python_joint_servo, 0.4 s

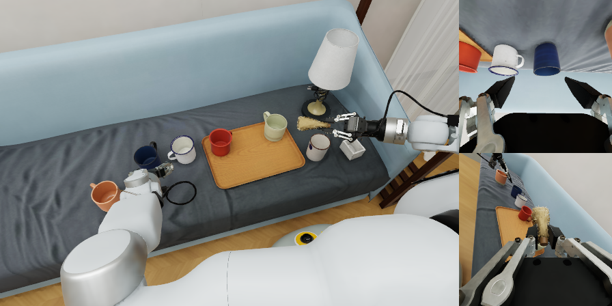R joints -40 33 -31 108 11 4 0, 467 -41 270, 61 73 -31, 74 -39 55, 21. L joints 5 -20 70 -72 87 2 -2, 568 507 133, 74 -6 -67, 4 100 -4, 97. Camera 12 406 974, 52 -17 -84, -31 -95 0
right.servo_j([-0.707, 0.571, -0.538, 1.877, 0.195, 0.067, 0.004])
right.gripper.move(0.021)
left.servo_j([0.091, -0.354, 1.227, -1.257, 1.517, 0.028, -0.036])
left.gripper.move(0.097)

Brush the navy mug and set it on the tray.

right.gripper.move(0.000)
left.servo_j([0.109, -0.418, 1.219, -1.141, 1.478, 0.034, -0.045])
left.gripper.move(0.098)
